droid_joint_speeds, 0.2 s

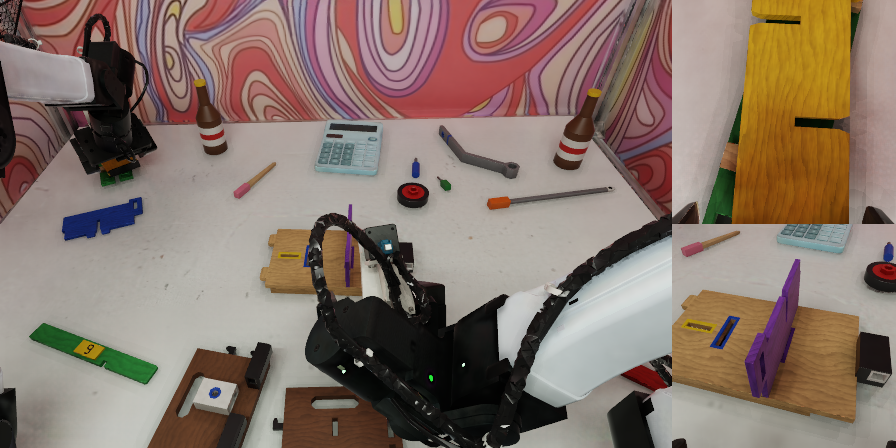R joints 77 83 24 13 59 41, 202 -63 77, 91 16 -38, 18 -98 1, 87. L joints 2 132 103 -30 -22 -31, 553 385 40, 45 38 -80, 63 -77 -1, 76. Camera -127 -34 495, 74 2 -68, 0 -100 -3

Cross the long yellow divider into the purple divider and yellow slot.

[0.00, 0.00, 0.00, 0.00, 0.00, 0.00, 0.08, 0.01, 0.08, 0.07, 0.00, 0.00, 0.02, 0.19]
